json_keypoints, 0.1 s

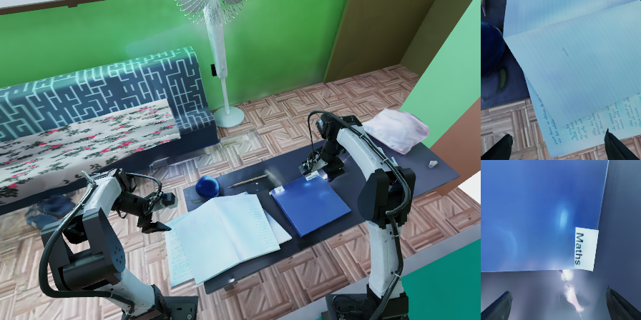R 455 -255 88, 2 -3 -100, 91 41 0, 84. L 276 312 95, 3 -60 -80, -100 -9 2, 81. Camera -40 50 802, 62 2 -79, -1 -100 -3
{"right": {"points": [452.3, -250.8, 208.1, 407.2, -276.1, 88.0, 502.1, -233.8, 88.4]}, "left": {"points": [272.3, 383.8, 191.4, 226.1, 307.5, 96.6, 326.5, 316.4, 94.2]}}

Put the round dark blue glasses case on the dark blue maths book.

{"right": {"points": [453.8, -215.1, 206.0, 406.9, -219.7, 85.4, 498.5, -185.8, 88.0]}, "left": {"points": [299.0, 381.3, 187.5, 256.8, 297.5, 97.6, 356.3, 308.0, 96.7]}}
